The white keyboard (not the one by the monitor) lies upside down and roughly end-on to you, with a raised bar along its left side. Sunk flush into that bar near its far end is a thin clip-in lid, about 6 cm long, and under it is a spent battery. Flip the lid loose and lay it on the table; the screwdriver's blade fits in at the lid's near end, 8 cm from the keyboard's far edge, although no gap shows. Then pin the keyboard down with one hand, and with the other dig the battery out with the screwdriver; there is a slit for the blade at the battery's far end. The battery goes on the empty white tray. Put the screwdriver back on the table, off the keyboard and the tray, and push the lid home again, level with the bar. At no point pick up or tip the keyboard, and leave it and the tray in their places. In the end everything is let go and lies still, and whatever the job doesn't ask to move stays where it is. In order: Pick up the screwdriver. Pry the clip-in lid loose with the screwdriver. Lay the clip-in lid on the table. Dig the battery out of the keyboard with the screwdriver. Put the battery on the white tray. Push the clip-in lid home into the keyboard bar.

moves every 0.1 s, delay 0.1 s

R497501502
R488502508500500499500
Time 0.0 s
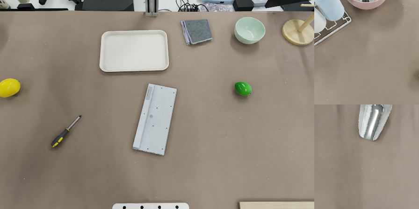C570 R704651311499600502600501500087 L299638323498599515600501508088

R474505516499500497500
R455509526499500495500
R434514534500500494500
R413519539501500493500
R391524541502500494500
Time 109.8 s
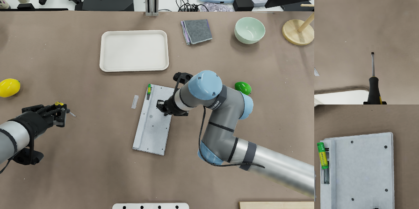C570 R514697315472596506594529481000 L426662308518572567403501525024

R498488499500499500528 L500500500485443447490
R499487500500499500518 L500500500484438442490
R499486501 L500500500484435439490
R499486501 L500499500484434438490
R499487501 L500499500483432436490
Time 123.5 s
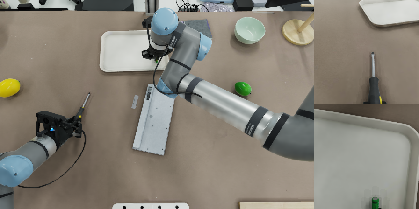C570 R504696379493597525596500526009 L426698308518572567597500475024

R498501499500500500516 L500500500500500500518
R498500499500500500516 L500500500500500500518
R498489498500500500512 L499481497500500500514
R498477498 L498463493
R496467492 L497444490
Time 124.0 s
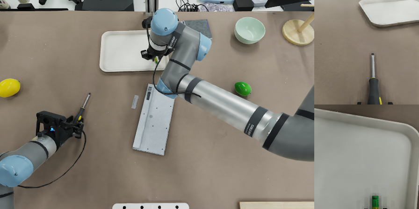C570 R503696379493597525596500527025 L426697308518572567597500475041

R497463486 L496433488
R499470489 L497445490
R500479492 L497461493
R502488495 L498477496
R503494498 L499488499
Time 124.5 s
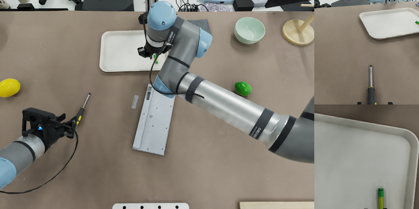C570 R501687376493597525596500527025 L425682305518572567597500475041

R503497500 L499494500
R503499501 L499496500
R503499501 L499498500
R503500502
R502500501
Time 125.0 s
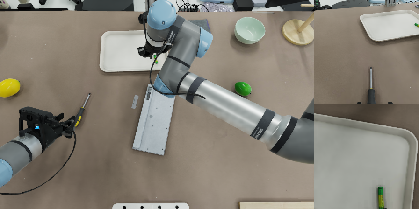C570 R502686375493597525596500527025 L425679305518572567597500475041

hold
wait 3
R496502493499502500500
R486507475496506501500
R473513448492513502500
R459520417487520502500
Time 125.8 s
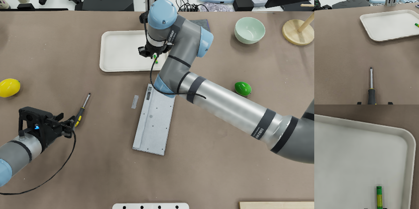C570 R501686374494597524597500524025 L425679305518572567597500475041

R451523392483527501500
R460519409486523501500
R459517400485525499500
R462515398485525498500
R465512399486524497500
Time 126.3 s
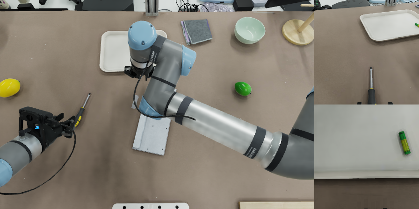C570 R490692348496599511600503501025 L425679305518572567597500475041

R472509414488520497500
R480506439492514498500
R488503462495509499500
R493502479497505499500
R496502489
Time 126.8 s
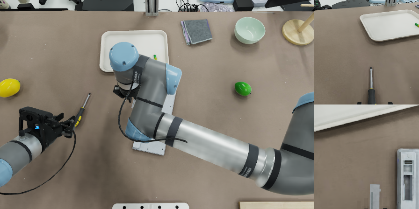C570 R482694326500600501598500482025 L425679305518572567597500475041

R498501493
R498501495
R498500497
R498499498
R498499499
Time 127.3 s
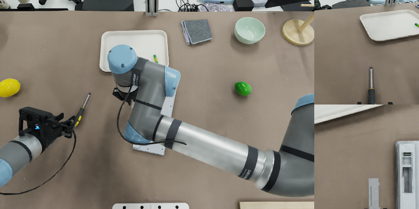C570 R482695324501600500598499480025 L425679305518572567597500475041

hold
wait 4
R501505506
R504516515
R505521519501499500500
R506519518
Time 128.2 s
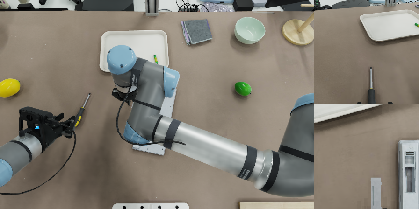C570 R481696324500600500598500481025 L425679305518572567597500475041

R505513514
R504507509
R503504506
R502501504
R501500502
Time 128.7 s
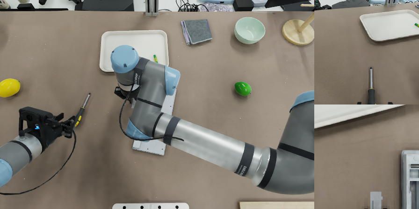C570 R482700328500600500598500481025 L425679305518572567597500475041

hold
hold
R500499499
R500499498
R499499498
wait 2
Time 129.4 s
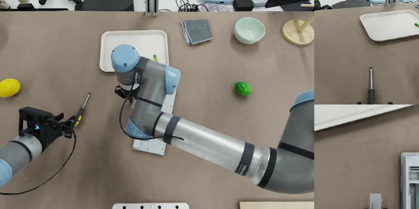C570 R482699329500600500598500481025 L425679305518572567597500475041

hold
R501502499
R501503499
R501504499
R501504499
R500504500
R501503500
R501502500
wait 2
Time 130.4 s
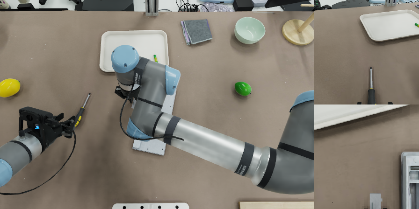C570 R483700329500600500598500481025 L425679305518572567597500475041

R500501500
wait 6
R499500500
hold
hold
hold
hold
R500500500500500500475
R500500500500500500475
R500500500500500500475
